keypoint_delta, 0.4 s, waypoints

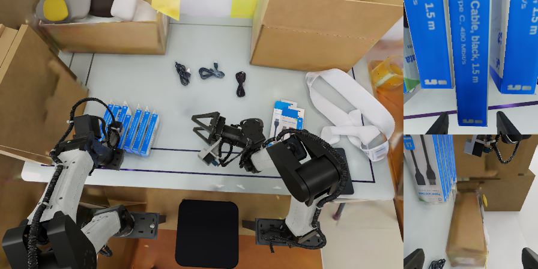R -17 690 273, -95 1 32, -1 -100 2, 93. L -295 763 179, -2 99 15, 97 5 -24, 47. Camera 817, 0 94 33, 100 0 0

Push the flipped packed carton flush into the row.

R500500500500504500500495500 L500493499500503491491500494
